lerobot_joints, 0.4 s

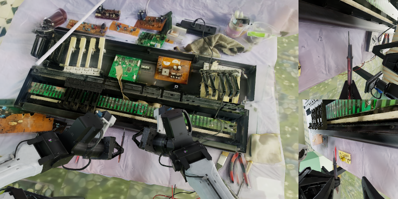R joints 33 95 61 -21 -33 44, 287 -9 131, 10 71 -69, 4 -70 -72, 46. L joints -37 81 47 -22 22 -53, 238 49 117, 19 -61 -77, 8 -77 63, 5. Camera 136 -75 828, 39 10 -92, 24 -97 0
{"right_j1.pos": 33.5, "right_j2.pos": 95.4, "right_j3.pos": 61.3, "right_j4.pos": -21.2, "right_j5.pos": -32.5, "right_j6.pos": 44.0, "right_grip.pos": 48, "left_j1.pos": -37.3, "left_j2.pos": 81.2, "left_j3.pos": 47.4, "left_j4.pos": -22.1, "left_j5.pos": 21.9, "left_j6.pos": -53.0, "left_grip.pos": 6}

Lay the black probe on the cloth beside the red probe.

{"right_j1.pos": 32.0, "right_j2.pos": 103.2, "right_j3.pos": 79.9, "right_j4.pos": -30.6, "right_j5.pos": -4.9, "right_j6.pos": 30.4, "right_grip.pos": 50, "left_j1.pos": -23.7, "left_j2.pos": 73.7, "left_j3.pos": 45.8, "left_j4.pos": -48.6, "left_j5.pos": 9.9, "left_j6.pos": -29.4, "left_grip.pos": 0}
